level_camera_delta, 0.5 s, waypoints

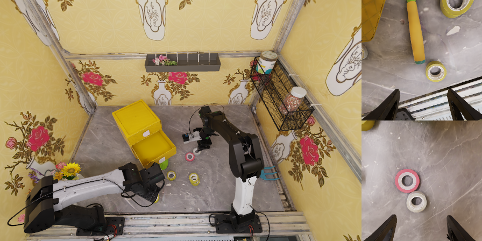R 79 798 503, -33 94 3, -22 -11 97, 69. L -165 801 254, 2 99 16, 90 5 -42, 70. Camera 885, -1 76 65, 100 2 0

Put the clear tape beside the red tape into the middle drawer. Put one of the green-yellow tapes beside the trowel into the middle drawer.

R511509500489487501499 L520505489500499493501
